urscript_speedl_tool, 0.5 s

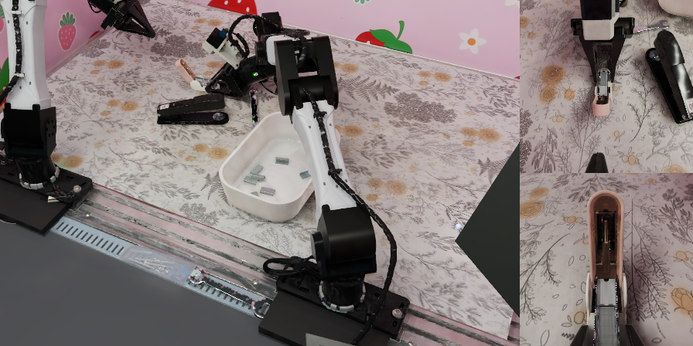R -119 781 1127, -84 50 22, 27 4 96, 27. L -256 663 1164, 76 62 -20, -27 1 -96, 0. Camera 795, -1 69 73, 100 2 0

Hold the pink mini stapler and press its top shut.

speedl(in_tool([-0.003, 0.001, 0.000, -0.01, -0.01, 0.00]), a=5) # right
rq_move(255) # right
speedl(in_tool([0.000, 0.000, 0.000, 0.00, 0.00, 0.00]), a=5) # left
rq_move(255) # left
